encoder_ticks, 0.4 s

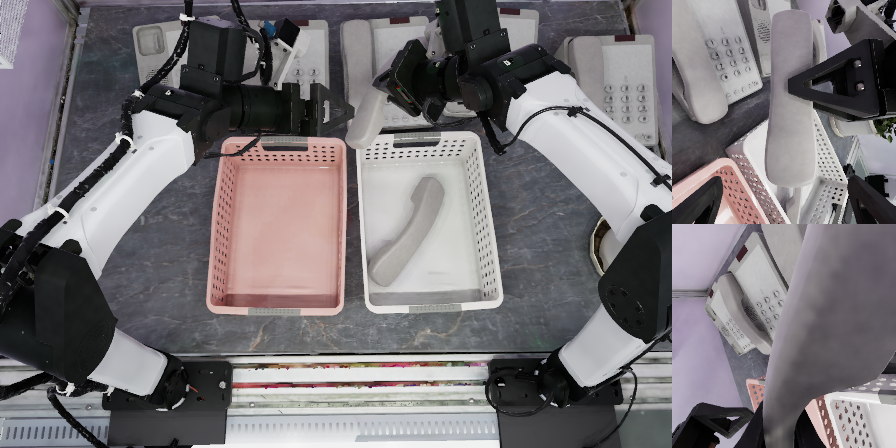R joints 25 107 89 -31 -22 60, 428 -37 179, 40 60 -70, -29 -64 -71, 19. L joints -20 98 74 -22 43 -19, 376 45 195, 24 -82 -52, -43 -57 70, 88. Camera 16 28 796, 30 1 -95, -1 -100 -1
2333,3267,3065,1692,1797,2730,19,1823,3164,2893,1795,2540,1829,88

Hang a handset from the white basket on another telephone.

2333,3267,3065,1692,1797,2730,0,1788,3165,2796,2002,2524,1745,91
